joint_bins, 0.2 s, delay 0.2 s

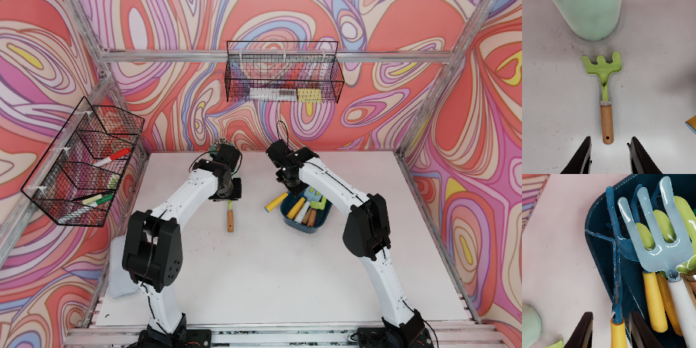R joints 35 137 131 -67 21 86, 473 -53 123, 43 -13 -89, -76 -59 -28, 34. L joints -20 105 88 -51 -6 -20, 412 173 143, 39 -3 -92, 0 -100 3, 36. Camera -123 67 899, 64 -1 -77, -1 -100 0

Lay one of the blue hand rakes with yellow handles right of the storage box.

127 136 136 125 127 128 90 128 128 128 128 128 128 97
